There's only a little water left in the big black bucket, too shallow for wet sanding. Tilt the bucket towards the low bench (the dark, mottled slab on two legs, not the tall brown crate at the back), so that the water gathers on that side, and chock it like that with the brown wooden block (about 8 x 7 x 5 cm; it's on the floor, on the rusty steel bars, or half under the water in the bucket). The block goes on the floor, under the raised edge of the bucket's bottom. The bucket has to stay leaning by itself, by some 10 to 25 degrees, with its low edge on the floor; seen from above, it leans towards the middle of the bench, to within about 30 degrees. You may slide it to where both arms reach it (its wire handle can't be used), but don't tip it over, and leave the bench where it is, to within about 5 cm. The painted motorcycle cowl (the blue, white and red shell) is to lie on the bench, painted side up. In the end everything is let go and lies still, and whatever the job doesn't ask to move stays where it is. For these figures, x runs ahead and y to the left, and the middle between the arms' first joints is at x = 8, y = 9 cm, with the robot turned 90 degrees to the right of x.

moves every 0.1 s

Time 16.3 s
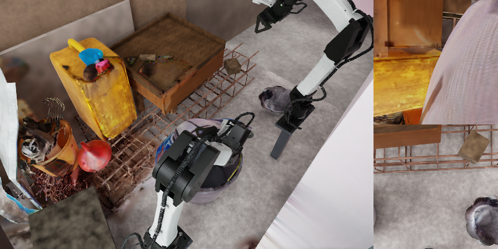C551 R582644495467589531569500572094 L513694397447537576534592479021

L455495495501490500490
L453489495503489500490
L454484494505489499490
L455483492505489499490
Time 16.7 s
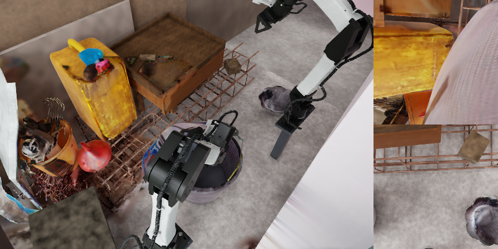C551 R582644495467589531569500572094 L499694396438537569534592481021

L455485491505489500490
L454486490505488501490
L454487488505487501490
L455487487505487502490
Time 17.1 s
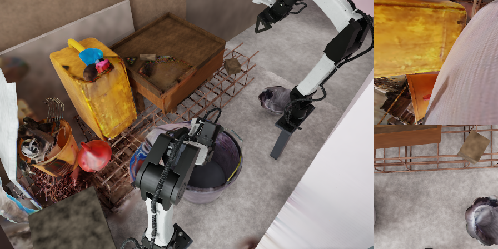C551 R582644495467589531569500572094 L485693393430536562536592486021

L455486485505487502490
L454486483505486502490
L455487482505487502490
L455488481505486502490
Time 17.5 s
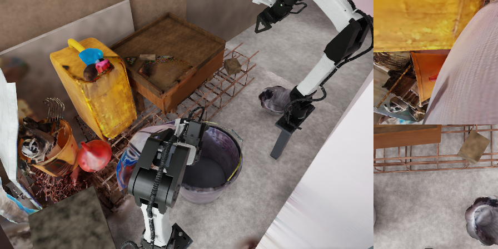C551 R582644495467589531569500572094 L471692388422534553536593492021

L456489479505486503490
L458490480505486503490
L458490477504486503490
L457490476504485503490
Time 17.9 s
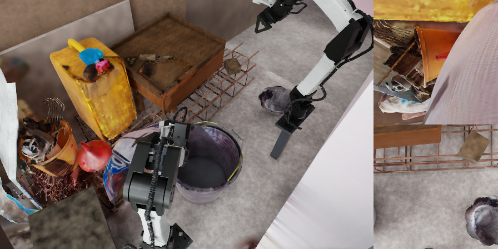C551 R582644495467589531569500572094 L458692382415533542535594497021

L459490475504485503490
L460490474505485504490
L461491472504484504490
L462491472504485504490
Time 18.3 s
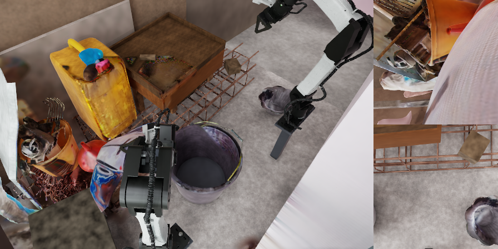C551 R582644495467589531569500572094 L446692375409530528533595503021

L462491470504484504490
L463492467504484504490
L465492467504484504490
L467492465503484504490
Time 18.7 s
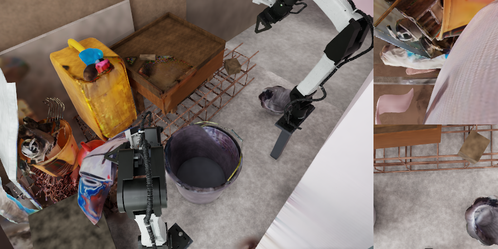C551 R582644495467589531569500572094 L434692366405528514530595508021

L469492463503484505490
L470493463503484505490
L472495460503484505490
L473495459503483505490
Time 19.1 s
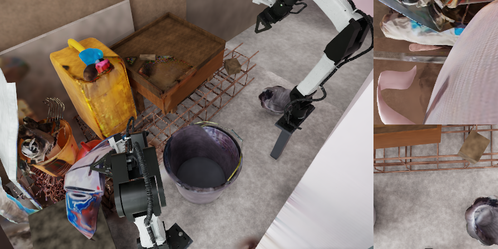C551 R582644495467589531569500572094 L424693355404526498526596513021

L475496460502484505490
L477497459502484505490
L479499457502484505490
L481500457501484505490
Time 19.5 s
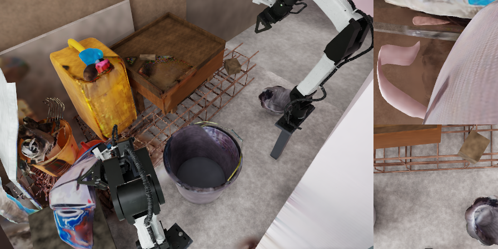C551 R582644495467589531569500572094 L417694343404524483521596517021

L483502456501483504490
L485505456500483504490
L487508456500484504490
L490515454499483504490
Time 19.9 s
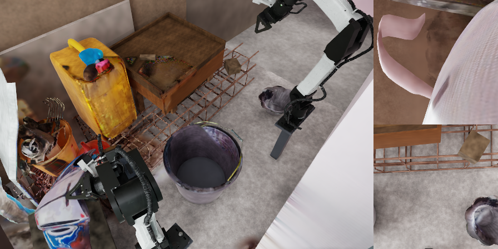C551 R582644495467589531569500572094 L411695330408521467515597521021

L491519455499483503490
L492519458499484503490
L494524462500485504490
L496528466500487504490
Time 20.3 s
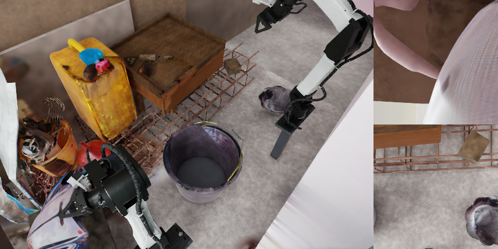C551 R582644495467589531569500572094 L408702318414520453512597520021

L498529470500488504490
L500518479501492504490
L501514486502494505490
L502513489502495505490
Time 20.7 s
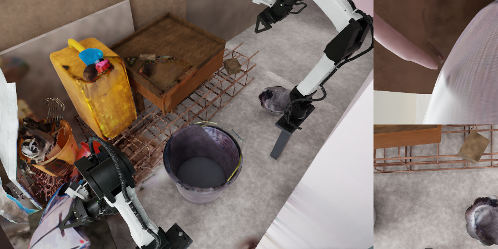C551 R582644495467589531569500572094 L407710313417519447509597521020

L503517489501495503490
L503516488500495503490
L502512489501496503490
L501510491502496504490
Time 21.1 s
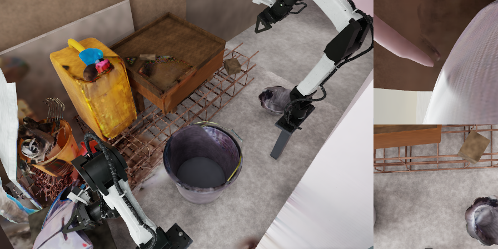C551 R582644495467589531569500572094 L408715312418518446509598520020

L501506492501496503490
L502507492500496503490
L502508492500497502490
L502510493500497502490
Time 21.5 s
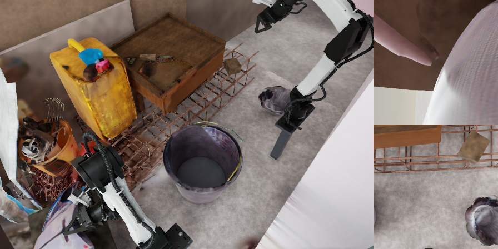C551 R582644495467589531569500572094 L408718311418518446508598521020

L502506493500497502490
L501503494500497502490
L501501495500497502490
L501501494500497501490
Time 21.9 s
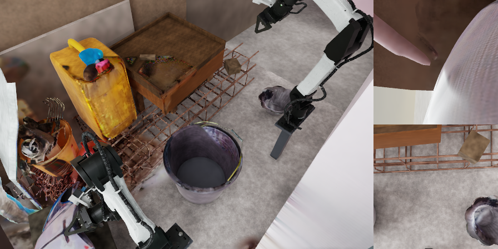C551 R582644495467589531569500572094 L408718311418518446507597521020

L501501494499497501490
L502501494499497501490
L502502494499497501490
L501501496
L501501497
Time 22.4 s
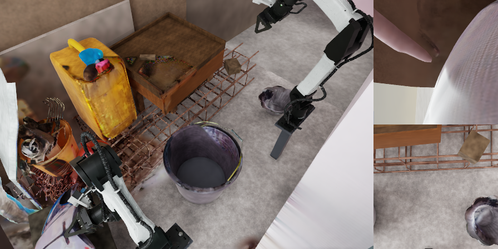C551 R582644495467589531569500572094 L408719310419517444506598521020

hold
hold
hold
L502504501
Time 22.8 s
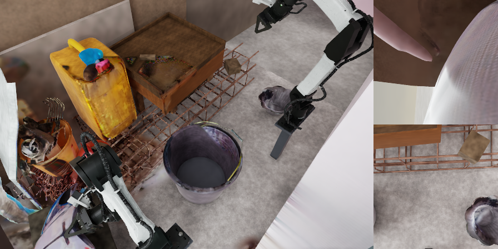C551 R582644495467589531569500572094 L408719310419516443505598521020

L503506502
L504508502
L505509503
L505510502
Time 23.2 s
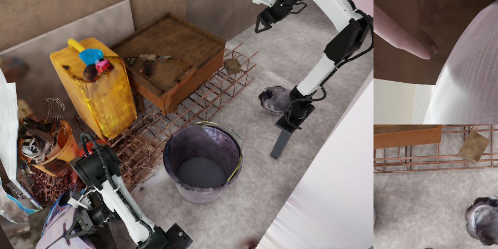C551 R582644495467589531569500572094 L408721309420516442503597523020

L505510503
L505510503
L504509503498502497490
L504511502498502496490
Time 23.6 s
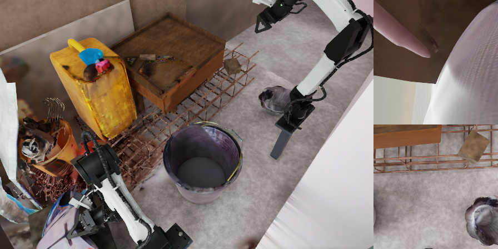C551 R582644495467589531569500572094 L409722310420514441501597523020

L503513502498503496490
L503515502498503495490
L500500500500500500490
L500500500500500500490
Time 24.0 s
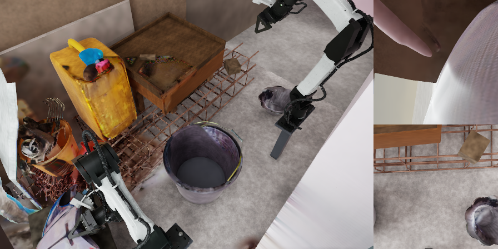C551 R582644495467589531569500572094 L410722310421512440498597523020

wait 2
L500501500500500499514
L500502500
L500504500500501499514
L501506500
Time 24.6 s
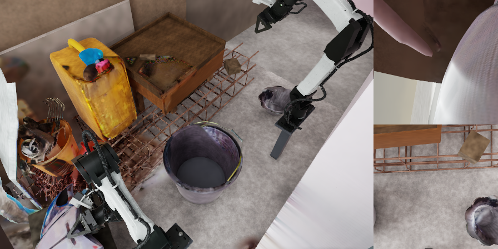C551 R582644495467589531569500572094 L409722310421511440496597524034

L501507500499501497516
L501507500498501497515
L500507500499501497525
L501507499498501497518
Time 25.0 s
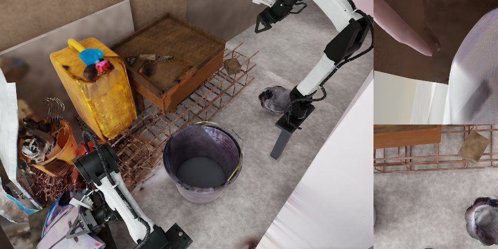C551 R582644495467589531569500572094 L409722310421511440495597524062

L501506500499502497509
L501506500499502497500
L500506501499502497500
L501506500499502496500
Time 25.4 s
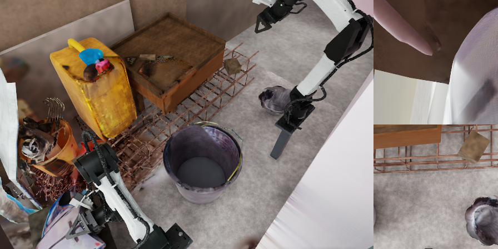C551 R582644495467589531569500572094 L410723310421511439495597524067

L500505501498502496500
L500504501499502496500
L500504501499502497500
L500504501499502497500
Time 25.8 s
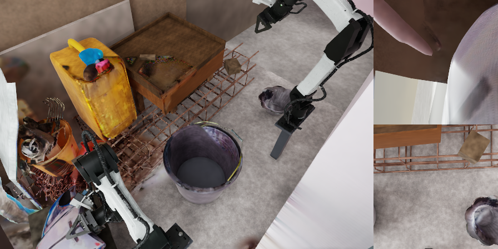C551 R582644495467589531569500572094 L410723310421511439496597523067

L500504501499502497500
L500502501
hold
hold
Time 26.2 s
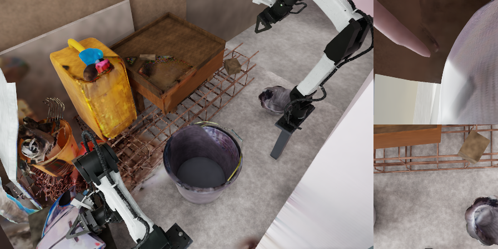C551 R582644495467589531569500572094 L409724310421512441499598522067

hold
hold
L506500506501503501500
L512500513501506500500
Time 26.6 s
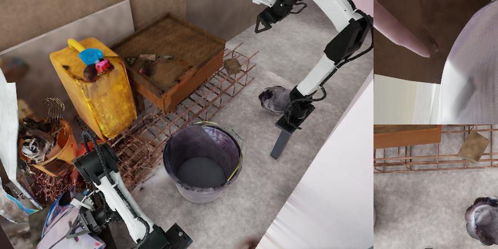C551 R582644495467589531569500572094 L410724311420513441499597523067

L519499521501510500500
L524497526501512500500
L524491527501514501500
L523487527502514502500
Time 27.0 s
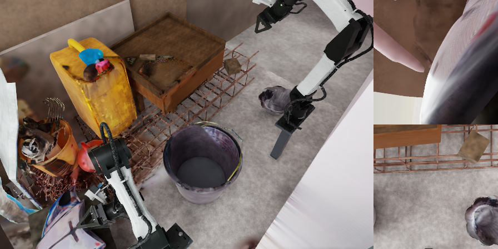C551 R582644495467589531569500572094 L417725320412514455504597523067

L522485530500515501500
L520484536500516501500
L517484533501514501500
L517483532500514499500
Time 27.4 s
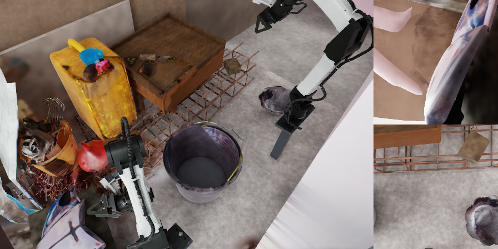C551 R582644495467589531569500572094 L423722331405515472509597522067

L518483533498515498500
L517483533498514497500
L520485535497516495500
L521487536497516493500
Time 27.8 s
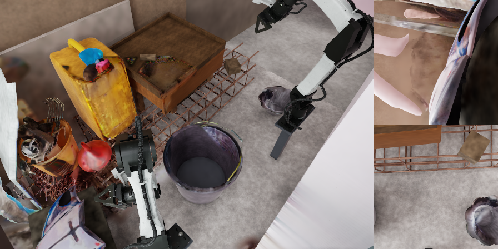C551 R582644495467589531569500572094 L429718341402518488515597520067

L519488533498515493500
L520491535500515489496
L522494538502515486500
L518495531502511489500
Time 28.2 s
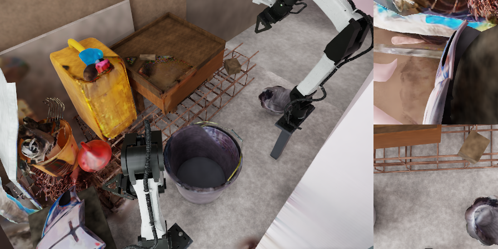C551 R582644495467589531569500572094 L435717351404528503528595517064

R500507506500502500500 L521498530505510486500
R499513512500505500500 L523501528506509482500
R498524522500508500500 L524500527508508480500
R498531530501512501500 L524498526509506480500
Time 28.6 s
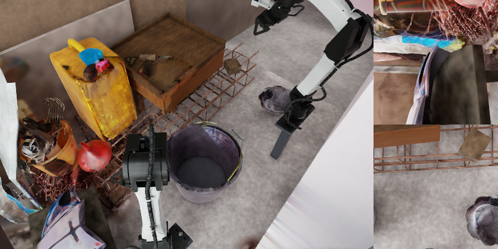C551 R581649496468590531571501571094 L441718359410542514544588518064

R498532536502514501500 L522500520508504482500
R497532539503515501500 L522500517507503482500
R496531542504515502500 L522499516507502482500
R497532542504516502500 L522497517508501481500
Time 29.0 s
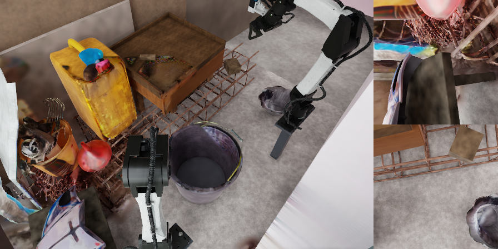C551 R580660505472590533579501562094 L446720363420556519559578520064

R498533542505516502500 L523495516509500481500
R497533542505516502500 L523495514509499481500
R497533542505516502500 L524495513508498481500
R497534541505516502500 L524494512508497480500
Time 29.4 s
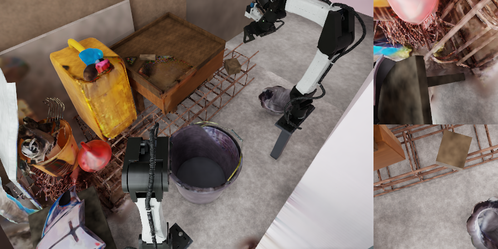C551 R579671515477590538586501551094 L452721366430568522572565524064

R497535539505515502500 L525492512507497480500
R498536537505515502500 L526491511507497480500
R497537535506514502500 L526491510507496480500
R497539534507513502500 L527491508506495480500
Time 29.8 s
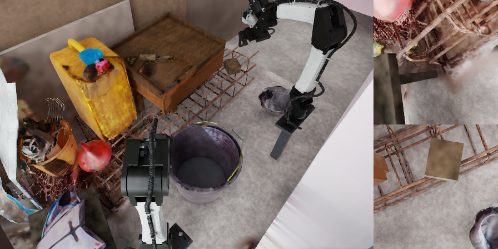C551 R578684523481589541591501542094 L457722369443578524581550529064

R497540532507512502500 L527490507506495480500
R496540530507511502500 L527488507505494480500
R494540529508510503500 L528487506505493480500
R494540527508509503500 L528486506505493480500
